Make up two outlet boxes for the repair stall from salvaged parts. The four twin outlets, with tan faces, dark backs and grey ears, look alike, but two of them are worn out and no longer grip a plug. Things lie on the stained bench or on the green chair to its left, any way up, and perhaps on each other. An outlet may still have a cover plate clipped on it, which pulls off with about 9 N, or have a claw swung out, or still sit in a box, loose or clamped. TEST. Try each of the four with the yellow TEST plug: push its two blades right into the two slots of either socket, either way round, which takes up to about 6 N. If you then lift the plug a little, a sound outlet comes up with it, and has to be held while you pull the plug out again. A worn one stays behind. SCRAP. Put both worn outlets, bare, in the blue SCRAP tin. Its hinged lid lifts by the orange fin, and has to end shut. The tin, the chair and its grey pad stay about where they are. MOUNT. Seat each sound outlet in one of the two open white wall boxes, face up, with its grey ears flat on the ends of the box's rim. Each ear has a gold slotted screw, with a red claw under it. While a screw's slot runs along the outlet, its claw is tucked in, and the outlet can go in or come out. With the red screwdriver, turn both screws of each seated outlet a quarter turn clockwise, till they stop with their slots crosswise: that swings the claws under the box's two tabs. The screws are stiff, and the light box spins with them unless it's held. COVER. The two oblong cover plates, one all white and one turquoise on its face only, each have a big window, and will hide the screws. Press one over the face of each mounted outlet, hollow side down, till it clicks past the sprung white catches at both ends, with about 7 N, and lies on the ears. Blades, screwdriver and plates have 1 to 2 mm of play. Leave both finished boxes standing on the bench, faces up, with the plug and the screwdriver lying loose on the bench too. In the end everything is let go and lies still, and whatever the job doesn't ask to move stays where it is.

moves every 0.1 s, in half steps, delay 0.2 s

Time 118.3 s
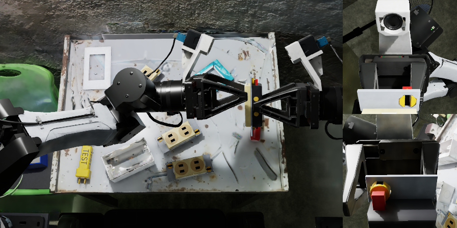C571 R531653304402517506518585549039 L528648309598480495480416450062

L503512501
L501510502
L500504500
hold
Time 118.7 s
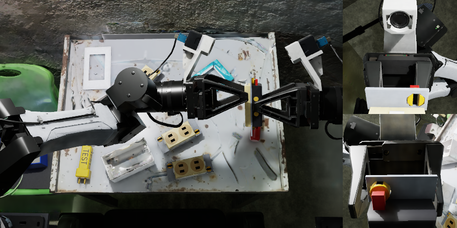C571 R531653304402517506518585549039 L529650310598482495482415451062

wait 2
L500500500502500499493
L500500500502500499493
L500500500502500499486
L499498498499500498486
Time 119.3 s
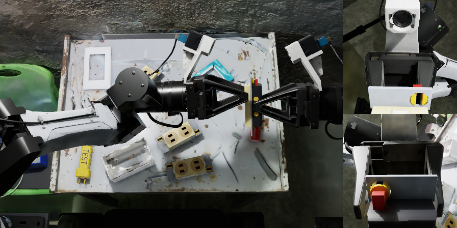C571 R531653304402517506518585549039 L529650310598482495482415451055

L499498498501500497486
L497498499501500497486
L497496499501500497488
L497496499501500497493
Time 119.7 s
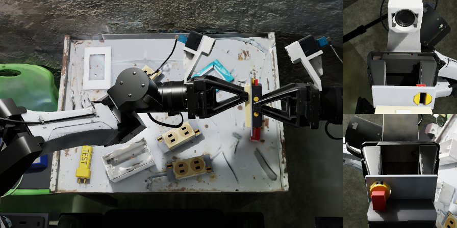C571 R531653304402517506518585549039 L529651310598482495482415451039

L497496499501500497493
L499496498501500497493
L499496498
L499496498
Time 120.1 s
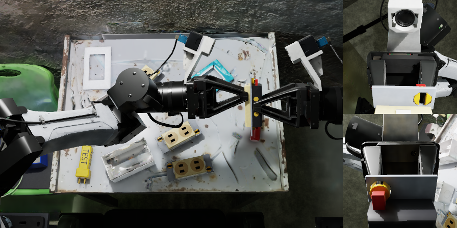C571 R531653304402517506518585549039 L529651310598482495482415451039

L497494499
L497494499
L497496499
L499496498
L499496498
L499496498
L497496499
L497496499
L499496498
L499496498
R500498500500498500518 L499496498
R500498500500498500518 L499496498
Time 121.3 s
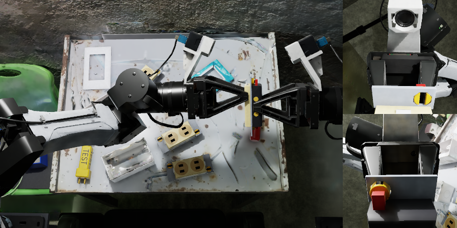C571 R531653304402518506518585549039 L529651310598482495482415451039

R500498500500500500513
L503508501
L503510501497500506490
L503510501497500506490
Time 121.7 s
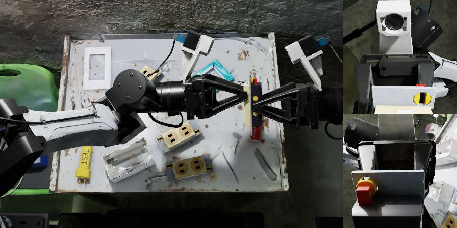C571 R531653304402517506518585549056 L528649309598479495479417449039

L503512501497500506490
L501508502497500506490
L500504500
hold
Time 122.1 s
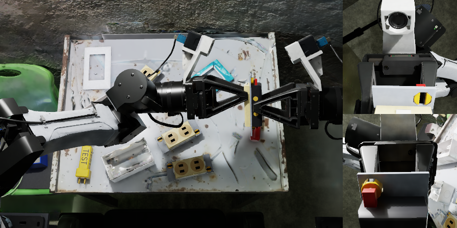C571 R531653304402517506518585549056 L529650310598481495481416450039

L499496498
L499492498
L499490498
L497490499
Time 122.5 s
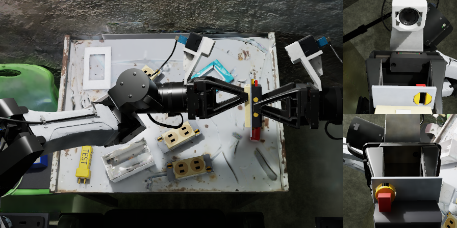C571 R531653304402517506518585549056 L529652310598483496483415451039

L497490499
L499490498
L499490498
L497490499
L497490499
L497490499
L500494500
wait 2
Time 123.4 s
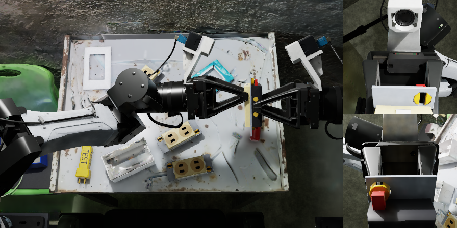C571 R531653304402518506518586549056 L529650310598482495482415451039

hold
R520496499
R539492498
R563488495
R572486487
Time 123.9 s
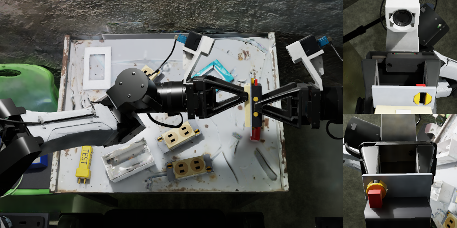C571 R533652305402518508519586548056 L529650310598482495482415451039

R561494482500492500500
R546500476497490499500
R523508475496488500500 L488514506503502514490
R508512476496490500500 L476526515507504530490
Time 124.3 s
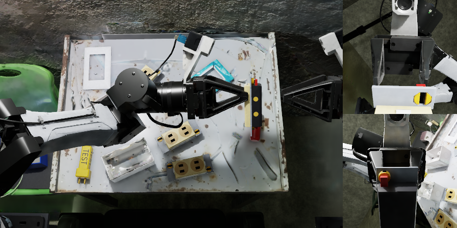C571 R544649307402518511521584550056 L529650310598482495482415451039

R502512481496492502500 L464544518510506549490
R499510489496494502500 L451556527512506562490
R500508491496494502500 L449572528511506569490
R498508492496496502500 L453584522508508572490
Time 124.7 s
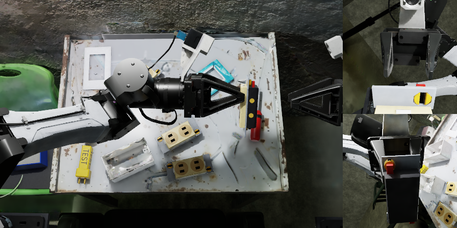C571 R545649305402518508519584550056 L525652311600498493494416446039

R499508494 L452588516506510573490
R499508498 L446588512506512573490
R499508498 L437588512506512578490
R500508500 L430588516507510580490
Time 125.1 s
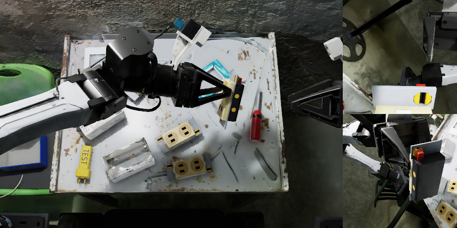C571 R545649304402517506518585550056 L520660316595529492519422440039

R500508500 L422600518507510588490
R500506500 L413626520506510598490
L401654517504510613490
L387662513503510620490
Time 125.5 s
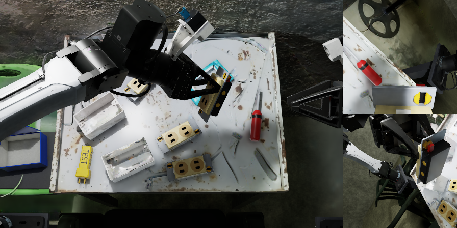C571 R545650304402517506518585549056 L514663320581558494538439430039

L382650507503508615490
L382630502502508609490
L388610497502508600490
L397596497503508593490
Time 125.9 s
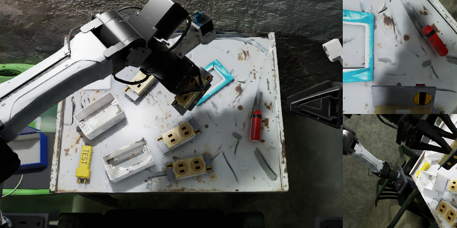C571 R545650304402517506517585550056 L504680327546589499559469426039

L406590492500506579490
L414588490496504567490
L430586487493502551490
L448580486492500536490
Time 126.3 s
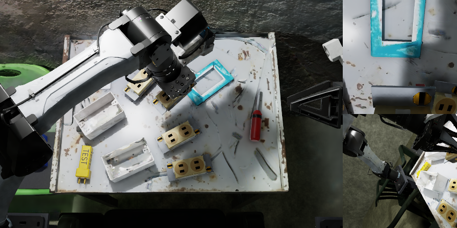C571 R545650304402517506518585549056 L496690329516599503563493422039

L460578484493500526490
L466582482491500522490
L471572483491500518490
L477556487492500515490
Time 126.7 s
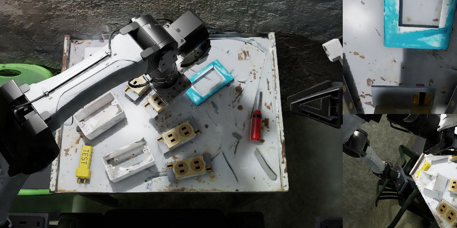C571 R545650304402517506518585549056 L492699329507600503563498422039

L476550488492498515490
L472552485490498516490
L470550482490498519490
L468546481490498519490
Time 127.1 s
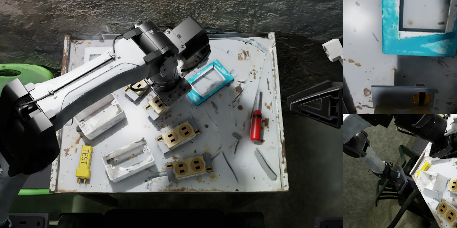C571 R545650304402517506518585549056 L493701330508600505563498422039

L468542481490498519490
L468542481490498519490
L467540479488498520490
L467538479488498520490
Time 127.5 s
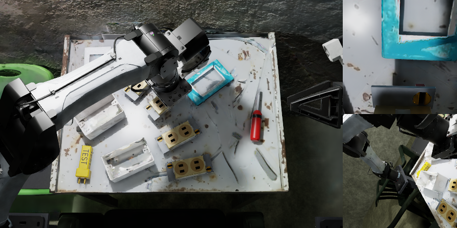C571 R545650304402517506518585549056 L493702330509599505563499422039

L468536478490498519490
L473526482489500514490
L482512487494500510490
L492502493
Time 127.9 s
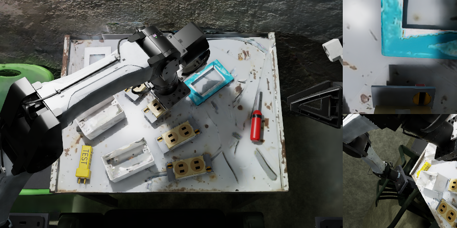C571 R545650304402517506518585549056 L491707328503600502563500422039

hold
hold
hold
L501500502500500500520
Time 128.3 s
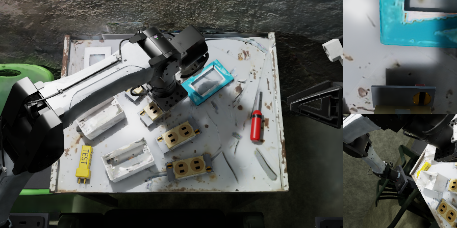C571 R545650304402517506518585549056 L489707327501600501563500422039

L500500500500500500520
L503500501500500500514
L506498503
L506496503
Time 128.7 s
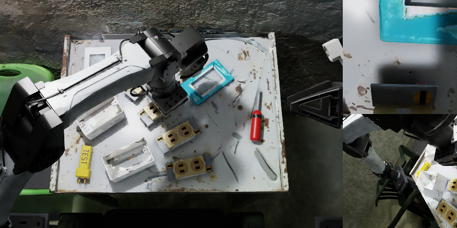C571 R545650304402517506518585549056 L489707327499600500563500422058

L505496504
L505496504
L505496504
L505496504
L504498503
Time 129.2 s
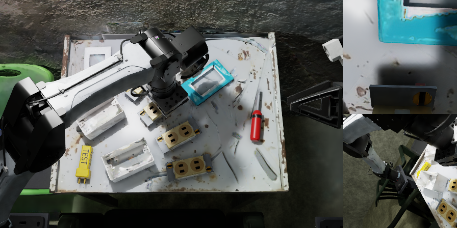C571 R545650304402517506518585549056 L489707327500600500563500422058

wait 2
L500482500
L499466498
L499444498
L495428496499500503500
L480422488497494504500
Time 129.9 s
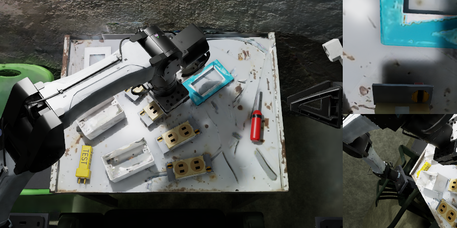C571 R545650304402517506518585549056 L490704328501600501563500422058

L464428478496488505500
L425456451493472508500
L402460436496460505500
L378456421499444498493
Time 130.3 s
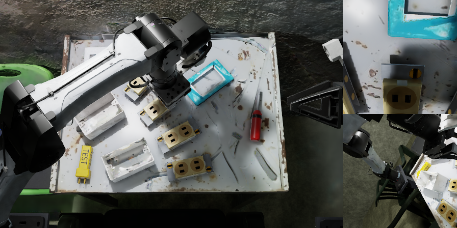C571 R545650304402517506518585549056 L488697326500600500566500425058

L380454429509432491493
L374464430510422488489
L374474430510418488493
L383482434509422491500
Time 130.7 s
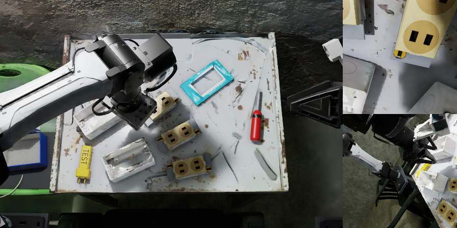C571 R545650304402517506518585549056 L466692310496600497584502446048

L395484440509428491500
L422488454507442492500
L439492464503454494500
L463496481503470496500
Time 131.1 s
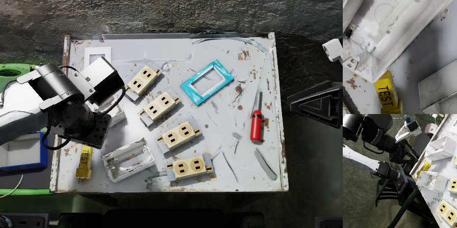C571 R545650304402517506518585549056 L448690299499600499598501478045

L478500489499482498500
L488500495499490498500
L488500495499494498500
L488500495
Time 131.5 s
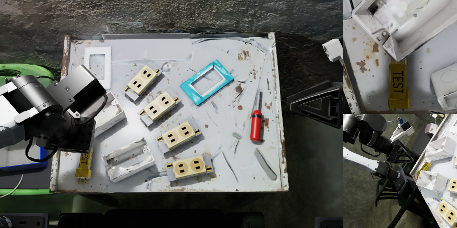C571 R545650304402517506518585549056 L445689298500600500599500489045

L488500495
L490498494
L495498494
L498498496
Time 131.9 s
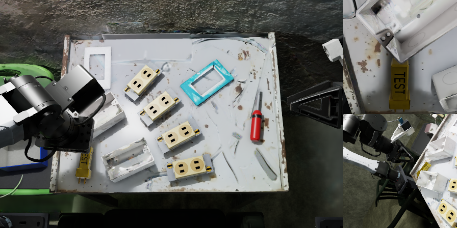C571 R545650304402517506518585549056 L444690297500600500600500490045

hold
hold
hold
L499522498
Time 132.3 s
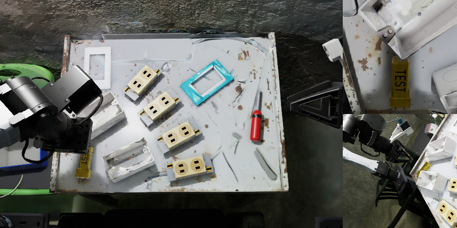C571 R545650304402517506518585549056 L444689297501600500600499491045

L500542496
L501562497
L505566502
L513552507
L514548511
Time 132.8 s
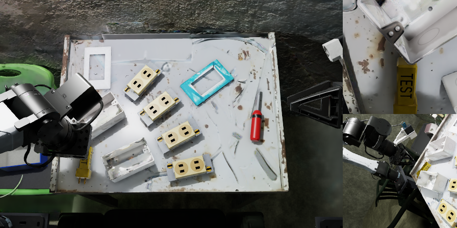C571 R545650304402517506518585549056 L442697295500600499600500491045

L514544511
L513544507
L510540506
L510530506
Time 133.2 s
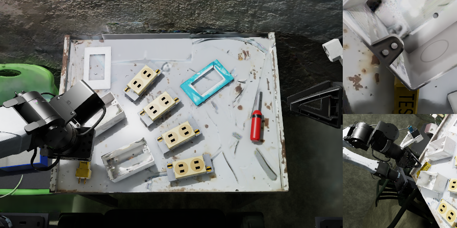C571 R545650304402517506518585549056 L442703296501600500600499491045

L509526504
L508526503
L505528502
L504528500
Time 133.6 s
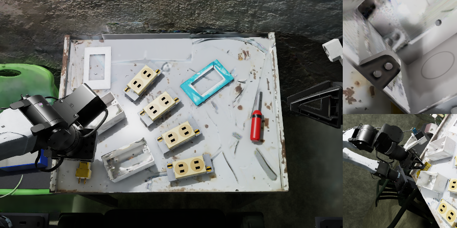C571 R545650304402517506518585549056 L443706296502600501600498491045

L505528502
L505522502
L504516500
L504512500
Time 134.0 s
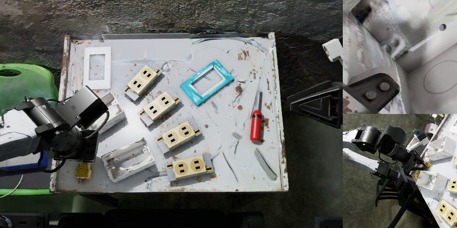C571 R545650304402517506518585549056 L443709296502600500600498491045

L504510498
L502510499
L501510497
L501508497
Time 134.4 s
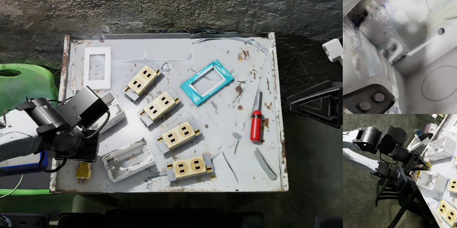C571 R545650304402517506518585549056 L443710297502600501600498491045

L501504497
hold
hold
hold
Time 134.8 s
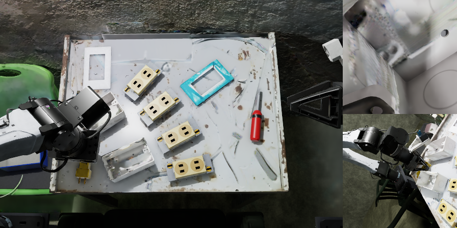C571 R545650304402517506518585549056 L443710297501600500600499491045

L500502500500500500465
L500500500500500500465
L500500500500500500482
L500500500500500500489
L500500500500500500489
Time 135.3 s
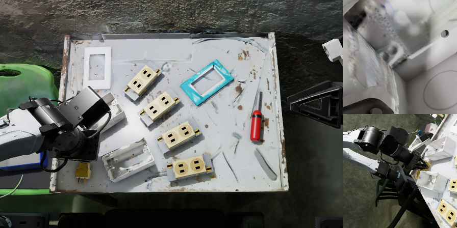C571 R545650304402517506518585549056 L443710297501600500600499491021

L500500500500500500489
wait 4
R484506495496502502493 L500482500
R467512488493506504493 L499464498
R444520484489510506490 L499438498
R432516490488518508493 L505412504
R411518497484528513500 L518400513503498496490
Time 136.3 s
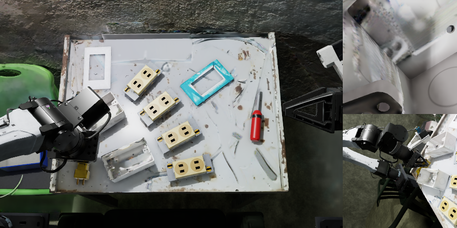C571 R541654299402517505518588545047 L442709295499600498600501491022

R394520500481538516500 L524402512500498496490
R379518502479546520500 L542414516494494497490
R375514511477554525500 L559424519489492497490
R373512516476562528500 L576430526487490496490
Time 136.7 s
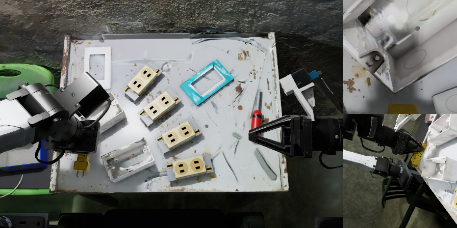C571 R524664291402519507520593532043 L447695300503600501600497492022

R372508519476566533500 L581434526487488496490
R372502519475566535500 L563444517487488496490
R371492521475566540500 L545454508487490497490
R378472525480562544500 L518470495489492501490
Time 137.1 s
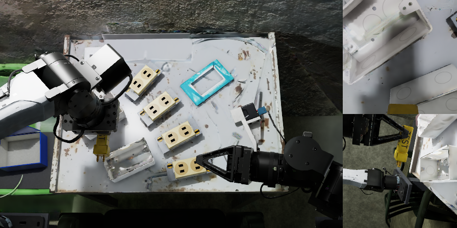C571 R502679283405523521526596513043 L461686307507600497600493497022

R392468522480558544500 L504482491492496502490
R424472523483548536500 L498488488
R447478520483538529500 L501488493
R475482522489528522500 L502488495
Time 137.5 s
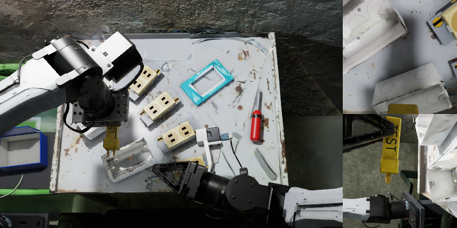C571 R482682281409515540516599499043 L463684307507600494600493500022

R488484520495520516500 L503488496
R494488514497512513500 L504488498
R494488510498508510500 L504490500
R492488506498506510500 L503494501
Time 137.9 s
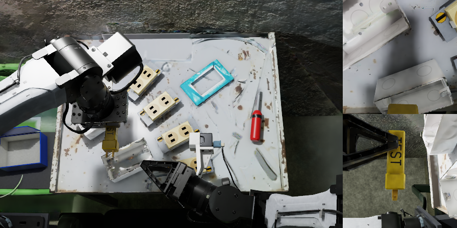C571 R480681283413512548511599494043 L463683306506600493600494500022

R491488505500504509500
R492490502499502507500
R496494500
R497496499
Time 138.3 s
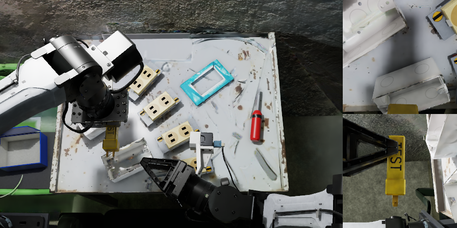C571 R480680284414510550507600493043 L463682306507599493600493500022

hold
hold
hold
hold
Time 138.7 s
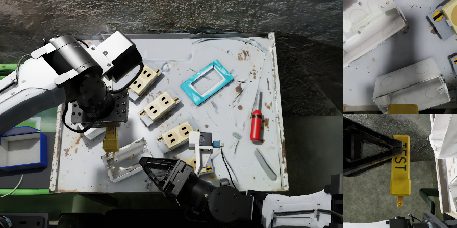C571 R479679284414508550506600493043 L463682306507599493600493500022

R481502512499502498500
R463500524497504499500
R446504535496506497500
R445512537495506496500
R466522534495504491500
R474528532497502490500
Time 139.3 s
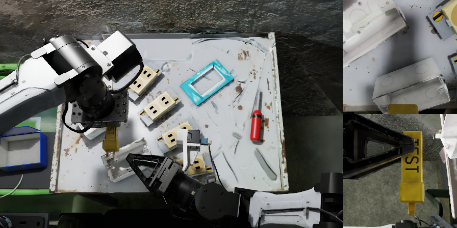C571 R470676286414505551502600492043 L463682306507599493600493500022

R477526525497500490500
R472522524498500492500
R476518519498498492500
R485516515498498492500
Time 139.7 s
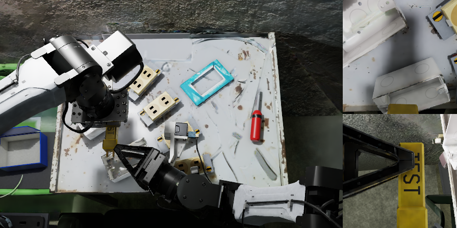C571 R466678291415507553503600492043 L463682306507599493600493500022

R489518513498498492500
R489518513499498494500
R485518515499498494500
R486518516499498494500
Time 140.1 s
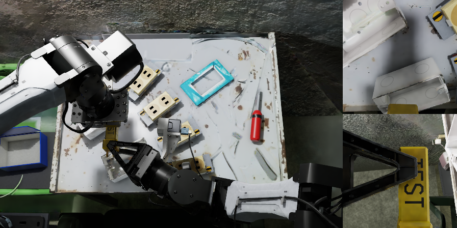C571 R463678292415507553503600491043 L463682306507599493600493500022

R486516516499498494500
R490514512499498494500
R496514509499498494500
R501514506499498494500
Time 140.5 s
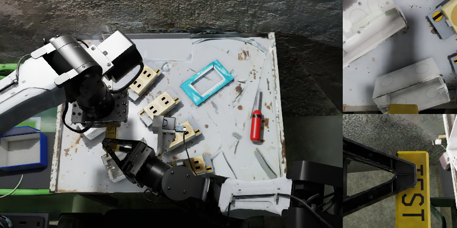C571 R460679294415507553503600491043 L463682306507599493600493500022

R501514506499498494500
R501514506499498494500
R501514506499498494500
R501512506
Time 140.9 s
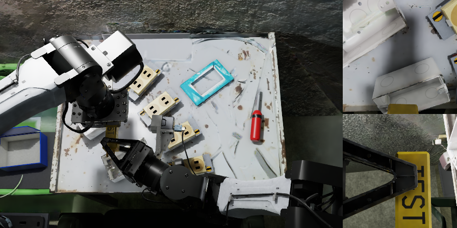C571 R460679294415508552504600491043 L463682306507599493600493500022

R501508502
R500506500
hold
hold
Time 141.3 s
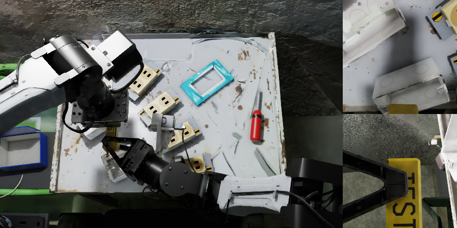C571 R460681294415510552506599491043 L463682306507599493600493500022

hold
hold
R500498500500500500470
R500498500500500500470
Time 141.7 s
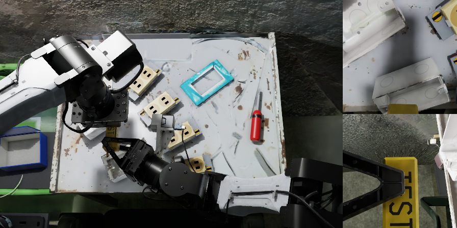C571 R460681294415510552506599491043 L463682306507599493600493500022

R500498500500500500484
R500498500500500500490
R500498500500500500490
R500498500500500500490
